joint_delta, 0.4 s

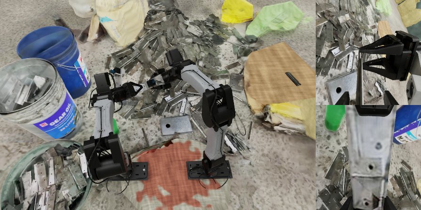R joints 21 109 92 -42 -39 -94, 389 72 319, 13 74 -66, 76 36 55, 38. L joints 13 71 53 -28 54 -15, 330 136 362, 58 -69 -43, -22 -64 74, 43. Camera -193 44 1030, 54 0 -84, -2 -100 -1

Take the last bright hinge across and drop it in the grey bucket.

R500498506500488494462 L475521490553464466494
